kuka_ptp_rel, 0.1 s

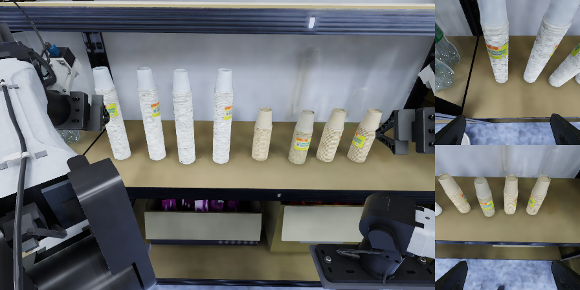R joints 54 9 53 -91 42 35, 109 -312 227, 84 1 -54, 2 -100 1, 92. L joints 41 28 42 -56 33 26, 190 311 216, 83 -1 -56, -1 -100 0, 92. Camera -252 26 430, 84 0 -53, 1 -100 1

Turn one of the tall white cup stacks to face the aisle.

L: PTP_REL {A1 -2.34, A2 -1.02, A3 -1.79, A4 3.58, A5 -2.26, A6 -3.05}
L: GRIP(87.3)
